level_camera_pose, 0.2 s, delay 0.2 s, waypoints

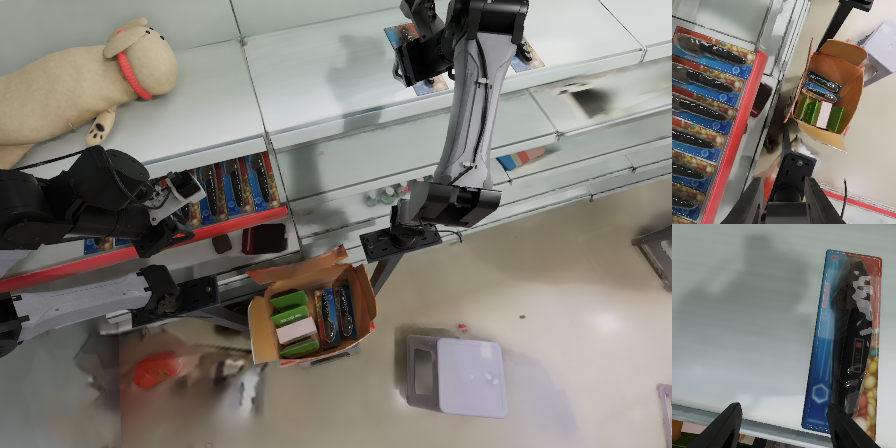R 148 454 526, -27 79 56, 89 -1 45, 61. L -284 545 219, 35 90 25, 58 0 -81, 30. Camera 816, 0 92 39, 100 0 0
R537614382473579556589499545061 L429636305535590525558500419030

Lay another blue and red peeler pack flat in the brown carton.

R545610389478575562594500534066 L429636305534591524558500419030
